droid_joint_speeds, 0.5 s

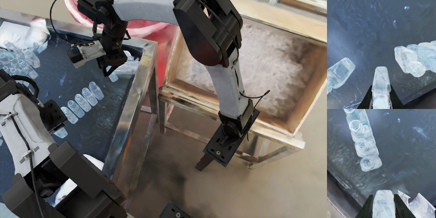R joints 3 116 90 -54 -24 -61, 417 -101 86, 13 42 -90, 92 -40 -5, 32. L joints -9 115 91 -58 2 6, 409 120 85, 14 -6 -99, -25 -97 3, 21. Camera 44 108 732, 22 -30 -93, -81 -59 0

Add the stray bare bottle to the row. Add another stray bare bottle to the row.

[0.05, 0.11, 0.02, -0.07, -0.04, -0.33, 1.00, -0.06, 0.14, 0.04, 0.08, -0.03, -0.19, 1.00]
